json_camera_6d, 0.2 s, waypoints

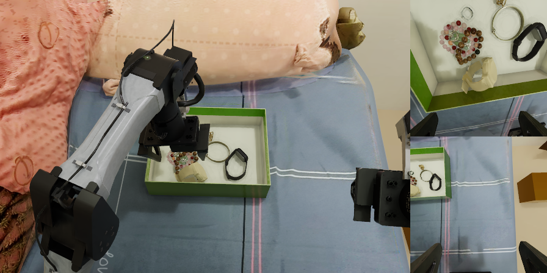R 263 80 516, 4 3 100, 100 7 -5, 92. L -51 41 755, 17 60 78, 98 -4 -18, 92. Camera 794, 0 -52 -86
{"right": {"position": [0.263, 0.080, 0.516], "rotation": [0.069, -0.997, 0.031, 0.997, 0.067, -0.045], "gripper": 0.092}, "left": {"position": [-0.051, 0.041, 0.755], "rotation": [0.071, -0.800, 0.596, 0.983, -0.045, -0.177], "gripper": 0.092}}

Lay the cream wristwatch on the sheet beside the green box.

{"right": {"position": [0.263, 0.080, 0.516], "rotation": [0.068, -0.997, 0.031, 0.997, 0.067, -0.045], "gripper": 0.092}, "left": {"position": [-0.049, 0.040, 0.756], "rotation": [0.071, -0.805, 0.589, 0.982, -0.049, -0.184], "gripper": 0.092}}
